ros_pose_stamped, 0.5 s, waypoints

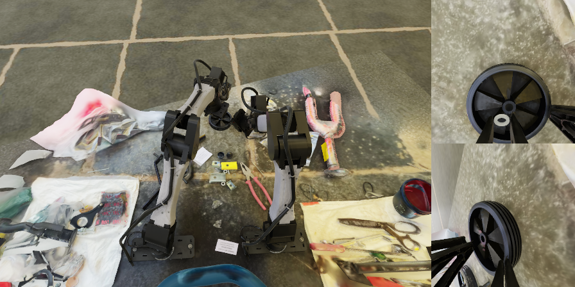R 485 -85 35, 54 52 -67, -31 -61 -73, 0. L 519 -28 51, 25 -19 -95, -55 -84 2, 15. Camera -175 20 897, 54 -3 -84, -6 -100 0
right_pose: {position: {x: 0.4849, y: -0.0849, z: 0.0350}, orientation: {x: -0.875, y: 0.259, z: -0.202, w: 0.356}}
right_gripper: {position: 0.0000}
left_pose: {position: {x: 0.5186, y: -0.0284, z: 0.0511}, orientation: {x: 0.947, y: -0.280, z: 0.149, w: 0.055}}
left_gripper: {position: 0.0154}

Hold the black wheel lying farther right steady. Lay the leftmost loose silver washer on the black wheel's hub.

right_pose: {position: {x: 0.4840, y: -0.0849, z: 0.0323}, orientation: {x: -0.877, y: 0.262, z: -0.198, w: 0.351}}
left_pose: {position: {x: 0.5191, y: -0.0338, z: 0.0573}, orientation: {x: 0.945, y: -0.282, z: 0.155, w: 0.063}}
left_gripper: {position: 0.0107}
